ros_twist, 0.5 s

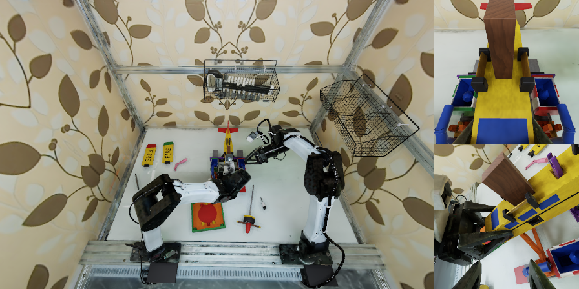R 358 -87 172, -17 89 -42, 74 -17 -65, 46. L 338 1 133, 89 0 -47, 0 -100 0, 44. Camera -124 31 871, 64 3 -77, 2 -100 -2

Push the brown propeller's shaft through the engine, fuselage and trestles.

right_twist: {linear: {x: 0.000, y: 0.000, z: 0.000}, angular: {x: 0.00, y: 0.00, z: 0.00}}
right_gripper: {position: 0.047}
left_twist: {linear: {x: -0.027, y: 0.003, z: 0.010}, angular: {x: 0.00, y: 0.02, z: 0.01}}
left_gripper: {position: 0.059}
